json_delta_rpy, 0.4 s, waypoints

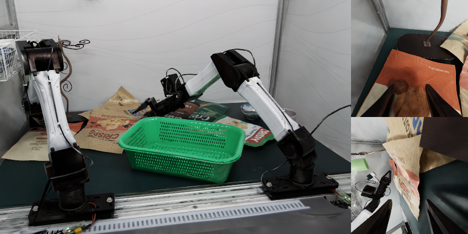R 480 109 59, 21 86 -47, -14 -45 -88, 63. L 508 456 52, 81 6 -58, 8 -100 2, 56. Camera -674 168 507, 92 -16 -36, -17 -98 0

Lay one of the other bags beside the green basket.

{"right": {"position": {"x": -3.1, "y": 6.0, "z": -1.1}, "rotation": {"roll": 0.7, "pitch": -0.1, "yaw": 1.1}, "grip": 0.70}, "left": {"position": {"x": 0.1, "y": -0.1, "z": 0.6}, "rotation": {"roll": 0.3, "pitch": 0.0, "yaw": 0.0}}}
